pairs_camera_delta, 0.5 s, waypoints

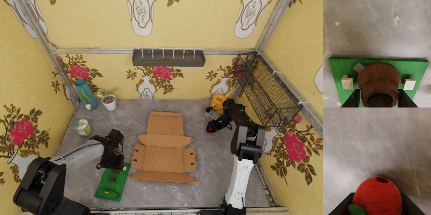R 318 135 976, -32 51 80, 83 -26 50, 57. L -239 311 803, 3 67 74, 99 7 -10, 46. Camera 845, 1 -66 -75

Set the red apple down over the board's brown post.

R: position x=-5 y=-6 z=-15 rotation rx=-0.5 ry=-0.4 rz=+0.3 grip=-17 | L: position x=+1 y=-2 z=-1 rotation rx=+0.9 ry=-13.6 rz=-15.5 grip=-6
